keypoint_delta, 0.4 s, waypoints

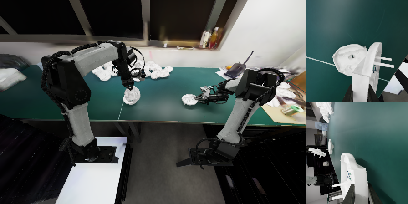R 341 530 454, -87 42 25, 45 89 7, 19. L -148 401 441, 7 100 4, 31 1 -95, 18. Camera 557, 0 78 62, 100 0 0

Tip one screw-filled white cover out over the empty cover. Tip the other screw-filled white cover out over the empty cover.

R500500500502504500498496499 L492484489500499499503500490
